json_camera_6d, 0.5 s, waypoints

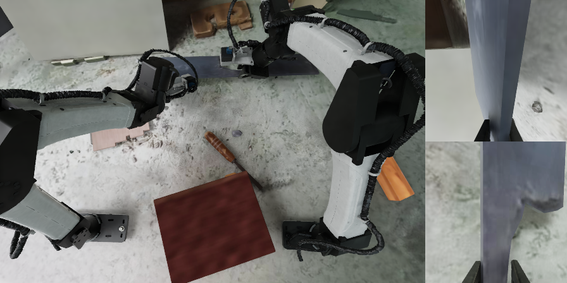R 92 -224 629, -44 11 89, -6 -99 9, 28. L -173 -206 621, -15 -61 77, 4 78 63, 16. Camera 597, -1 -27 -96
{"right": {"position": [0.092, -0.224, 0.629], "rotation": [-0.897, 0.014, -0.443, -0.060, -0.994, 0.089], "gripper": 0.028}, "left": {"position": [-0.173, -0.206, 0.621], "rotation": [0.988, -0.123, 0.096, 0.037, 0.780, 0.625], "gripper": 0.016}}

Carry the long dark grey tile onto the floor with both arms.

{"right": {"position": [0.100, -0.247, 0.632], "rotation": [-0.877, 0.080, -0.474, -0.079, -0.997, -0.022], "gripper": 0.000}, "left": {"position": [-0.158, -0.226, 0.642], "rotation": [0.996, -0.054, 0.074, -0.010, 0.735, 0.678], "gripper": 0.012}}
